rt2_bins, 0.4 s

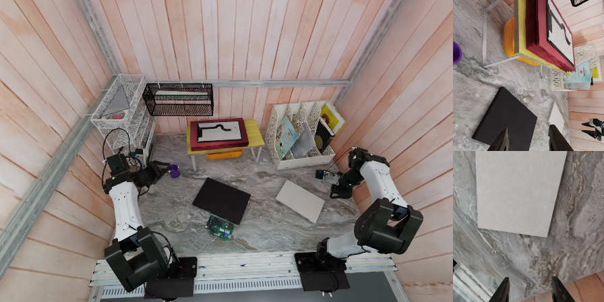R 244 -397 148, 2 8 -100, 87 -50 -2, 38. L 329 326 247, 66 -57 -48, 6 -61 79, 37. Camera -104 103 896, 62 -4 -78, -4 -100 2

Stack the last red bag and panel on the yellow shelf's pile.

0 128 128 128 128 128 128 145 128 128 128 128 128 128 150
